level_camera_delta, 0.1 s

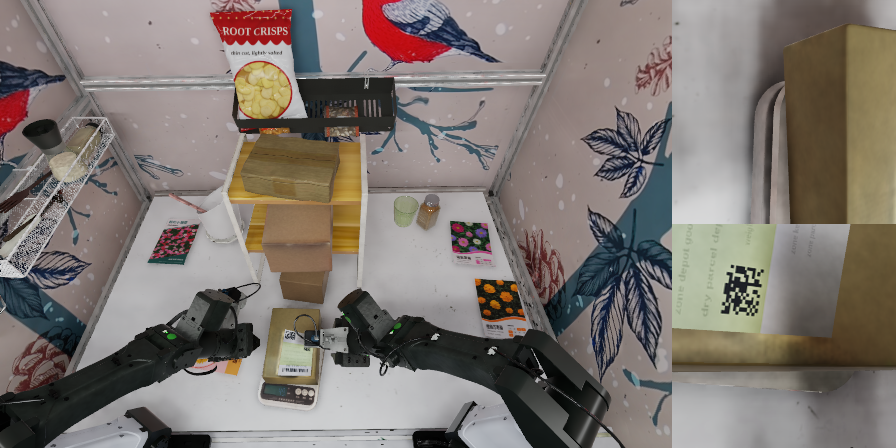R -10 804 334, -52 80 29, 1 -33 94, 46. L -191 802 335, 46 81 35, 88 -47 -6, 0. Camera 876, -1 76 65, 100 1 0

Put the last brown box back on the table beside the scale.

R503504497498500498501 L494508492495500504500
